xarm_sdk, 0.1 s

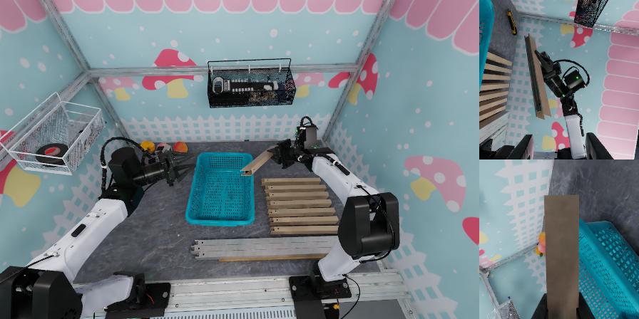R 445 -178 213, 59 57 -57, -55 -23 -80, 19. L 328 117 313, 43 -90 -7, 17 0 99, 44. Camera -90 -22 795, 65 -3 -76, -4 -100 1
right.set_servo_cartesian([445.4, -177.7, 212.6, -125.3, 10.6, -53.1])
right.set_gripper_position(176)
left.set_servo_cartesian([328.2, 117.2, 312.6, 94.1, 8.7, 26.5])
left.set_gripper_position(397)

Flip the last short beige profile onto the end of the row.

right.set_servo_cartesian([443.3, -207.1, 208.7, -131.2, 8.0, -59.4])
right.set_gripper_position(0)
left.set_servo_cartesian([324.6, 117.2, 302.9, 94.8, 10.1, 25.7])
left.set_gripper_position(401)
